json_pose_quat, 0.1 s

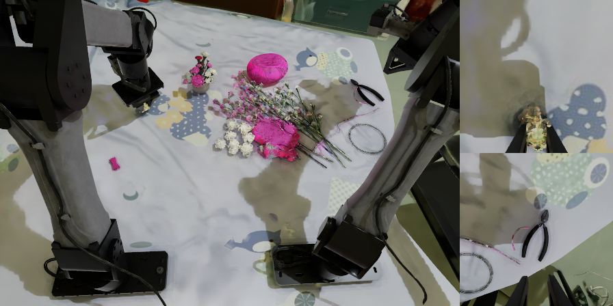R 427 -431 120, 26 10 -96, 73 -68 12, 23. L 409 191 17, 15 13 -98, 62 -78 -1, 20. Camera -80 -2 562, 52 -4 -85, -5 -100 2
{"right": {"position": [0.427, -0.431, 0.120], "rotation": [0.004, 0.905, 0.402, 0.140], "gripper": 0.023}, "left": {"position": [0.409, 0.191, 0.017], "rotation": [0.037, -0.939, -0.328, -0.093], "gripper": 0.020}}

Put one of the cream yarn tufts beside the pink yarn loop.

{"right": {"rotation": [0.004, 0.905, 0.402, 0.139], "gripper": 0.022}, "left": {"position": [0.397, 0.194, 0.061], "rotation": [0.039, -0.942, -0.323, -0.086], "gripper": 0.016}}
